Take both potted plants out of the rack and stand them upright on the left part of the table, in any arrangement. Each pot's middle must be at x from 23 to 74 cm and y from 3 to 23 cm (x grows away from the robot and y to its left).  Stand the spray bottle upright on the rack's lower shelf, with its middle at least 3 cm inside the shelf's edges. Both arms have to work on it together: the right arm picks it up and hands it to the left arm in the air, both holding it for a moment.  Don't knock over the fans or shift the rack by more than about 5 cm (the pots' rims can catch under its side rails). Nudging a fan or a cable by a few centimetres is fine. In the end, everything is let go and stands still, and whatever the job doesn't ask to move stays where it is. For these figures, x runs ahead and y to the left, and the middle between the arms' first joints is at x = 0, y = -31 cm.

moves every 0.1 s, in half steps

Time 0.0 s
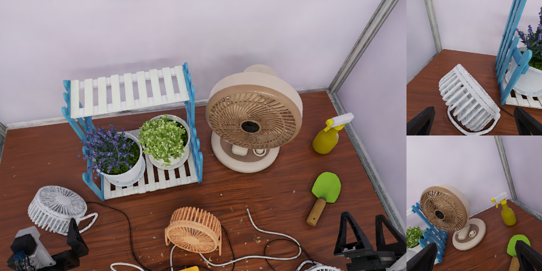C560 R580637286494500600591542506093 L417668286471522593595495531092

L515484497499508506460
L532466494497516514460
L551450497494526519462
L570442505491536525483
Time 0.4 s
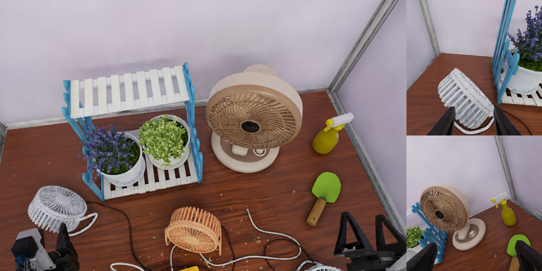C560 R580637286494500600591542506093 L420663285475520595597500525041

L580454521483542525491
L582468529475544526500
L583484538469544523500
L584490540465544522500
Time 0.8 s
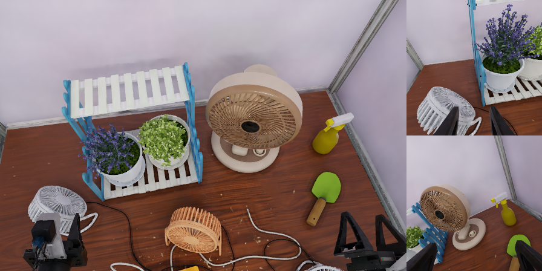C560 R580637286494500600591542506093 L432655290492526596599512505036

L583502544464544520500
L581508545462546519500
L577512547462546517500
L574514548464546518500
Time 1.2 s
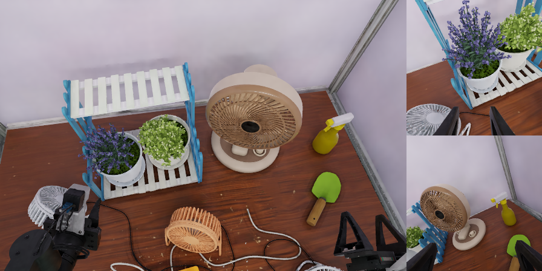C560 R580637286494500600591542506093 L442654300508542590596520482036

L572516550466548518500
L570518550466548518500
L562522552468548517500
L552522546473546515500
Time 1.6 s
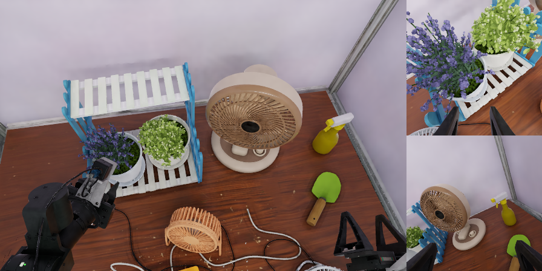C560 R580637286494500600591542506093 L451656311521556580589523460036

L541522530480540511500
L533522522482534509500
L525518519486530508500
L520512524489526506500
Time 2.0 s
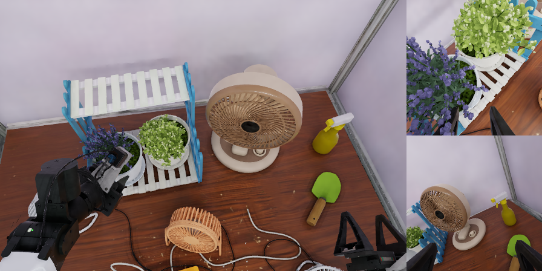C560 R580637286494500600591542506093 L454659315529564571581523447036

L517510519491524504500
L514506511493518503500
L510506510494516501500
L506506511496514501500
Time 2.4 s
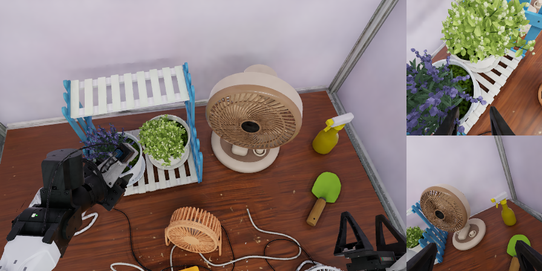C560 R580637286494500600591542506093 L456660318533567566575523439036

L505506517496514501500
L503506517496514501500
L503504515496512499500
L504502509496510499500
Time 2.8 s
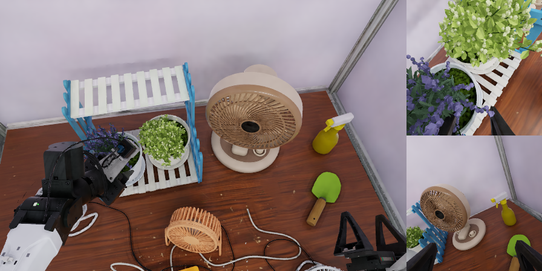C560 R580637286494500600591542506093 L456662321535569564572523435036

L506500503498508498500
L504498501498506498500
L504498501
L504498503
L504498503
L504498503
L504498503
L504498503
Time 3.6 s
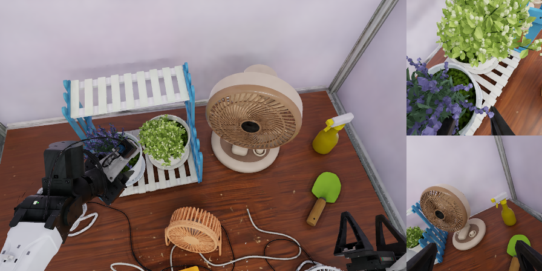C560 R580637286494500600591542506093 L457662321536569563572523434036

L504498503
L502498502
hold
hold
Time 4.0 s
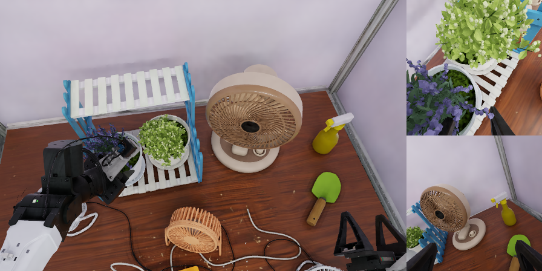C560 R580637286494500600591542506093 L457662321537569562571522433036

hold
hold
hold
L504516509
L508534514
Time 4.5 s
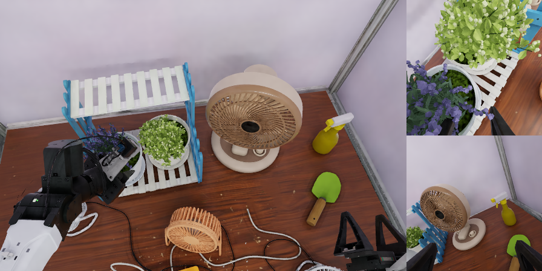C560 R580637286494500600591542506093 L457663321538569561571521433036

L507532516
L509532516
L510528514
L510530514
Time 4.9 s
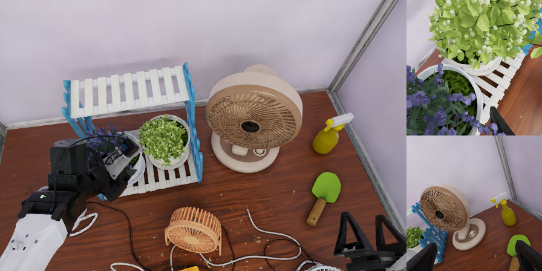C560 R580637286494500600591542506093 L457667324538569561571521433036

L510532510
L511530508
L511526506
L513526506
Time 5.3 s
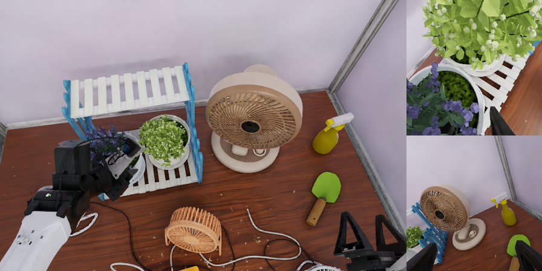C560 R580637286494500600591542506093 L457669325538569562571522433036

L513528506
L515530507
L514524503
L512518500
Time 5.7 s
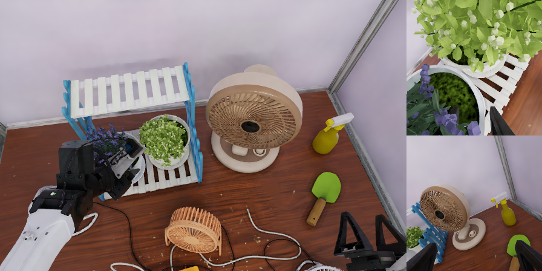C560 R580637286494500600591542506093 L458672326538569562570522432036

L511514498
L511512498
L511512496
L509514496
L509514496
L509514496
L509512498
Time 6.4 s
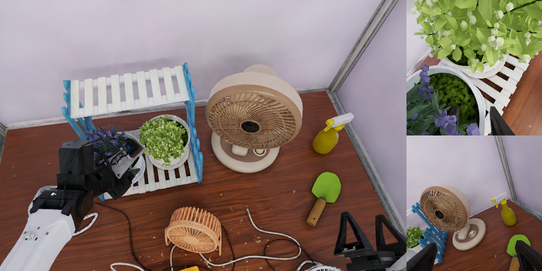C560 R580637286494500600591542506093 L458672326538569562570522432036

L509512496
L509510498
L506508499
L504506499
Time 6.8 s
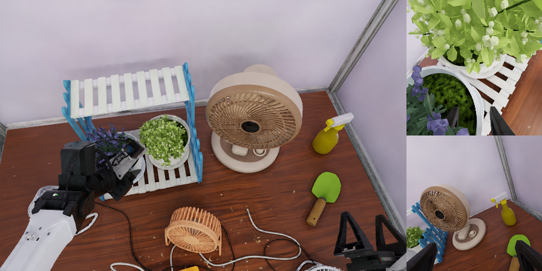C560 R580637286494500600591542506093 L458673326538569562570522432036

L504508499
L504508499
L504508499
L504508499
L504508499
L502506498
hold
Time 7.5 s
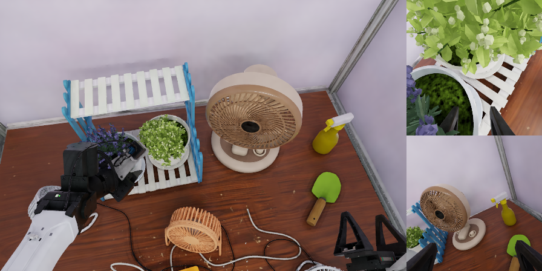C560 R580638286494500600591542506093 L459674326538569562571522433036

hold
hold
hold
hold
L500500500500500500464
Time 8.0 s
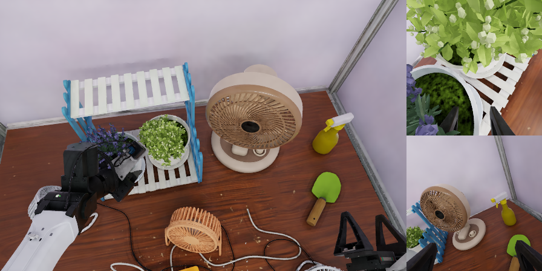C560 R580638286494500600591542506093 L459674326537569562571522433036

L500500500500500500464
L500500500500500500485
L501502496496500499493
L501504496498500500493
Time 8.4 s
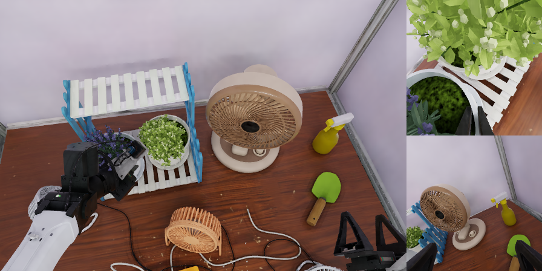C560 R580638286494500600591542506093 L459673327537568563571523433008

L501504496498500500493
L505474485
L511446472
L531438453498502500493
L550432436498504498493
L563424436504506499493
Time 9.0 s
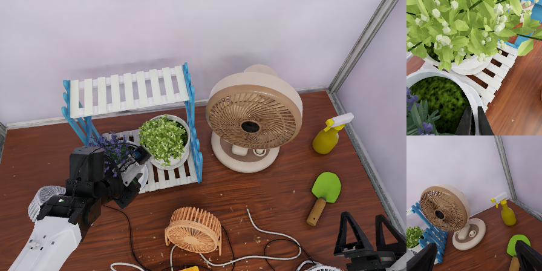C560 R580638286494500600591542506093 L462673321537572558571519432008

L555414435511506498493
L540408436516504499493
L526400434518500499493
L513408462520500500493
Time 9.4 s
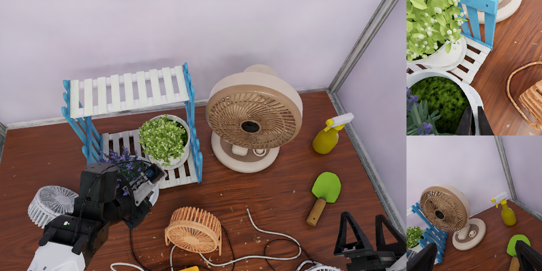C560 R580638286494500600591542506093 L471669307539575554568516429008

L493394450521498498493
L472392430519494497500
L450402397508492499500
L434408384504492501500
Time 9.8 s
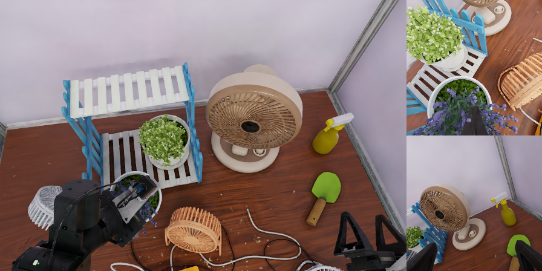C560 R580638286494500600591542506093 L469652296539568562569523431000

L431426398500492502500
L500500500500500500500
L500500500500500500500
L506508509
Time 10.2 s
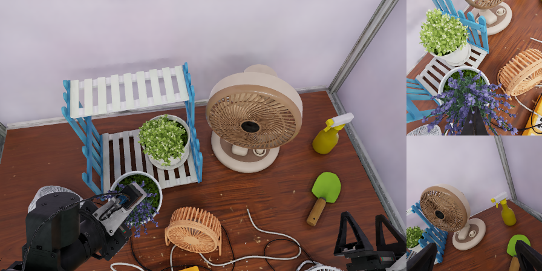C560 R580638286494500600591542506093 L466649292538568563571523433000

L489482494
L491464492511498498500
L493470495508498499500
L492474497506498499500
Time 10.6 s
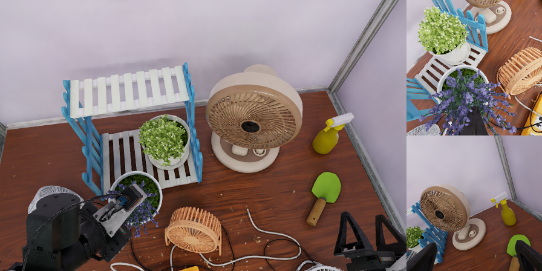C560 R580638286494500600591542506093 L466648291538568563571523433000

L492478497506498499500
L492478497506498499500
L494484497504498499500
L498494500502500500500
L500500500500500500500
hold
L496500501
L496498501
L496498501
L496498501
L496496501
L496496501
L496496501
L496496501
L496496501
L496496501
L498496500
hold
L486484497499496492536
L473472493497492481536
L459462492495486471523
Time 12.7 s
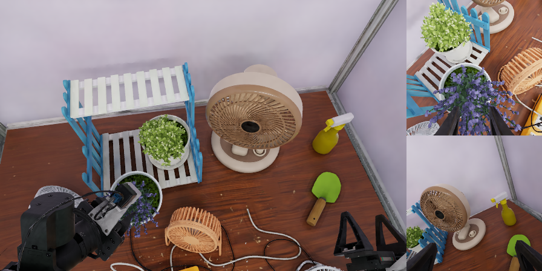C560 R580638286494500600591542506093 L462648292538567564574519436035

L455454490495484462500
L459458492497480459500
L464466497500476457500
L468490508501470460500
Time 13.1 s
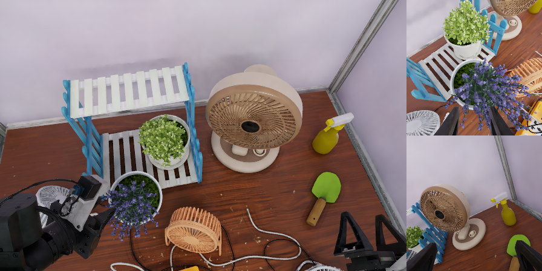C560 R580638286494500600591542506093 L454646292539564567584506446035

L470512519503466464500
L471530533505462470500
L474530542510462477500
L476516540513468486500
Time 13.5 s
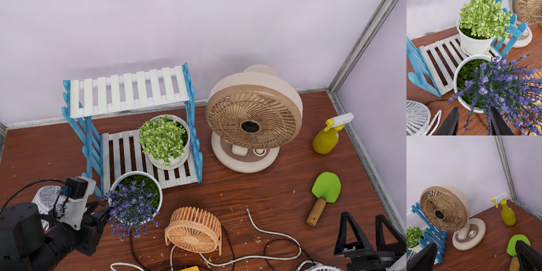C560 R580638286494500600591542506093 L450654294536560571592491461035

L478512543512470490500
L480510541511474494500
L483514536509476496500
L489516528509480498500
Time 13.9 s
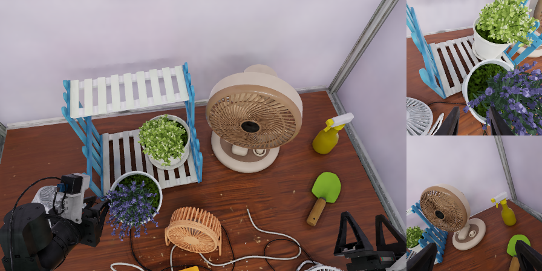C560 R580638286494500600591542506093 L446658299528558577596488474035

L494506521509486498500
L494502519508488499500
L496500520506490499500
L499506518506490499500
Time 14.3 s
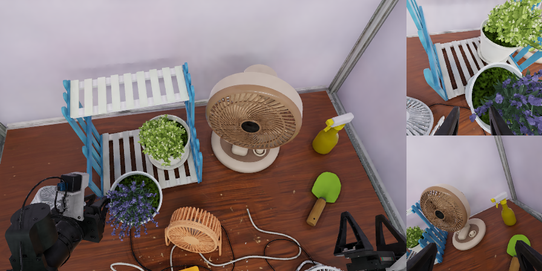C560 R580638286494500600591542506093 L445661301523556579597487481035

L499510516504490499500
L497512514504490501500
L498506512504492501500
L498500510504496501500
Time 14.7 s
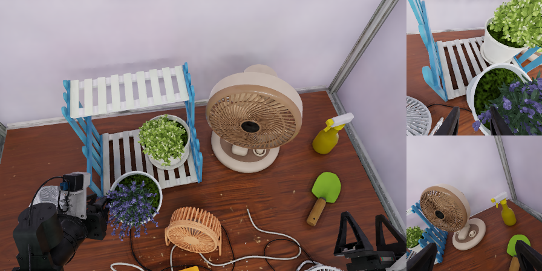C560 R580638286494500600591542506093 L445663302521556580598486484035

L501496508
L501496506
L501494504
L501494504
L501494504
L501494504
L501494504
L501494504
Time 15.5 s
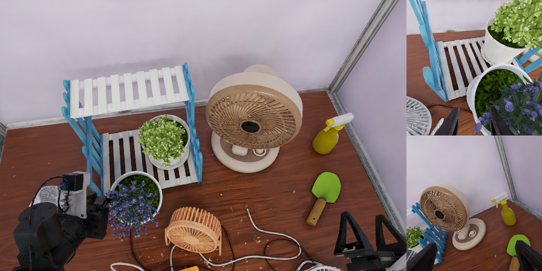C560 R580638286494500600591542506093 L444663303520556581598486485035

L501494504
L504496503
hold
hold
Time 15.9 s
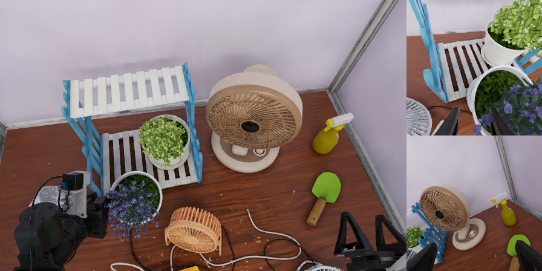C560 R580638286494500600591542506093 L445663303520555581598486485035

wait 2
L504516509
L505530517502500502500
L503530515
L503532515
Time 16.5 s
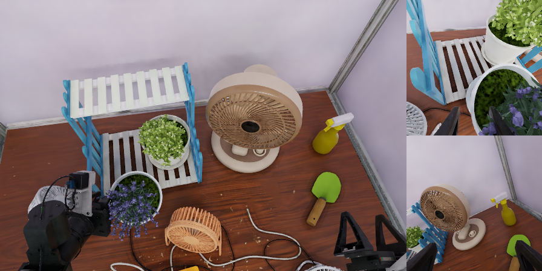C560 R580638286494500600591542506093 L446667305520556581598487485035

L503520517
L503518519
L501518514
L502516511504498501500
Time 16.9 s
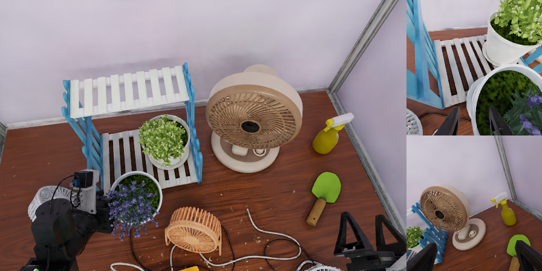C560 R580638286494500600591542506093 L446670307520555581598487485035

L502514511
L502516511
L502516511
L500514510
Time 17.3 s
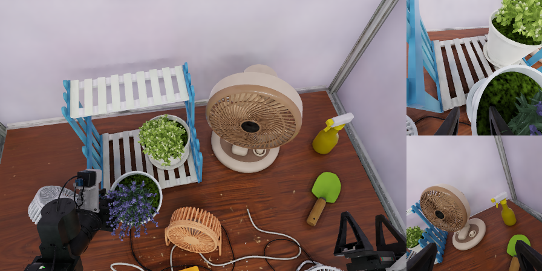C560 R580638286494500600591542506093 L446673309519554582598488485035

L501510506
L500506502
hold
hold
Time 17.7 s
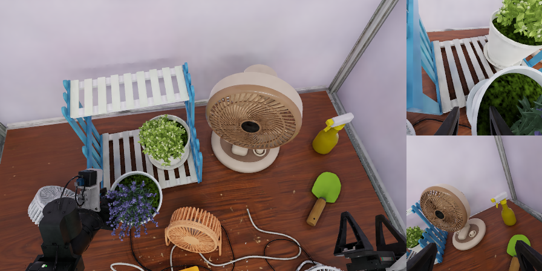C560 R580638286494500600591542506093 L446673310519553582598488485035

L500504498
L500506498
L500504498
hold
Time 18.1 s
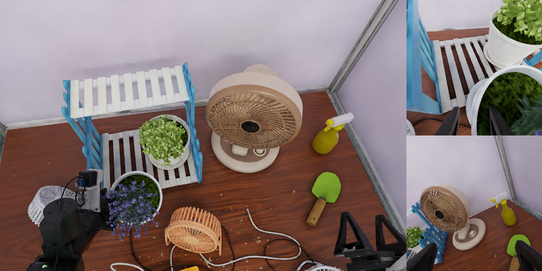C560 R580638286494500600591542506093 L446674309519554582598488485035

hold
hold
L500502500500500502464
L500502500500500502464
L500502500500500502486
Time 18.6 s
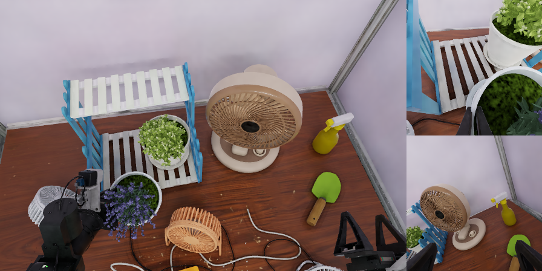C560 R580638286494500600591542506093 L447673310519553583598488486006

L498504500500500502495
L498504500500500502495
L498504500498500502495
L498480500
L498454502
L497438504492500501495
L499420508492502501495
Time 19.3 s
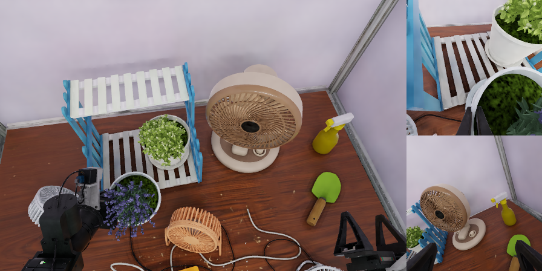C560 R580638286494500600591542506093 L446673309517559579598487488006

L497408514492502499495
L498398522494502497495
L497398526493502495495
L496408524489502492495
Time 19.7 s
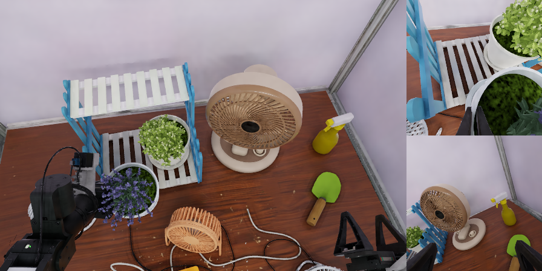C560 R580638286494500600591542506093 L446663312517564575598487489006

L497426518483502491495
L494440511478500488495
L489436494476492487495
L487428481476486485495
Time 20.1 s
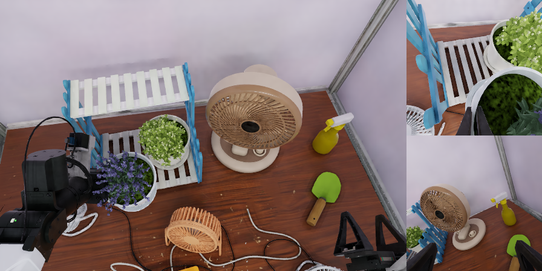C560 R580638286494500600591542506093 L445656315517573567598484492006

L480428452483474485495
L472436430490462488495
L473452434494466491495
L467442427503464494495
